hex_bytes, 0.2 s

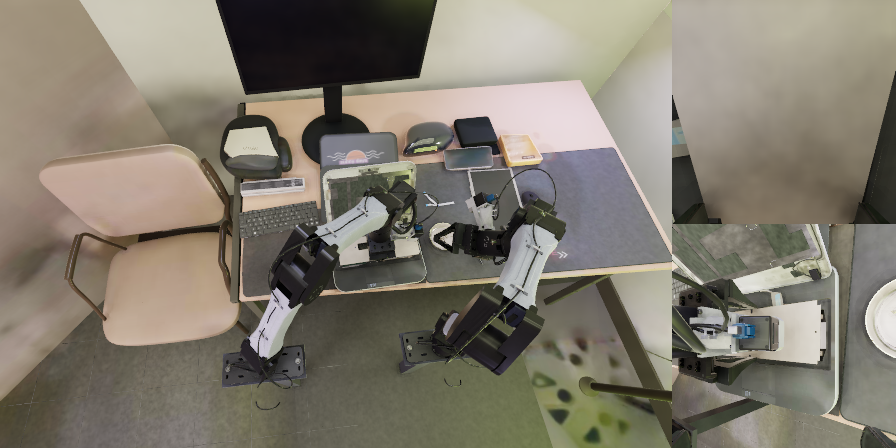R 260 791 356, -61 70 37, 78 61 11, 92. L 98 917 401, 3 100 3, 12 2 -99, 76. Camera 968, -2 89 46, 100 2 0

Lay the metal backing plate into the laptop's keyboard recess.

80080080080080080000080B81381B8128017FA3EA
